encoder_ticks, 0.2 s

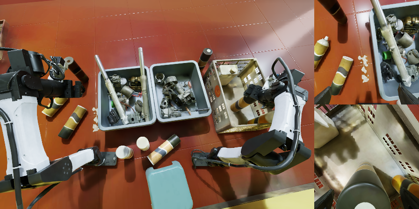R joints -35 90 79 -55 -1 -4, 307 -517 184, 36 -21 -91, -50 -87 0, 92. L joints 13 78 98 -85 6 12, 272 357 303, 43 -1 -90, 0 -100 1, 92. Camera 6 4 818, 37 -2 -93, 1 -100 2
1647,3069,2950,1418,2032,1998,92,2196,2932,3158,1079,2121,2183,92

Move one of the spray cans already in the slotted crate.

1652,3070,2953,1417,2031,1997,50,2196,2932,3158,1079,2121,2183,92
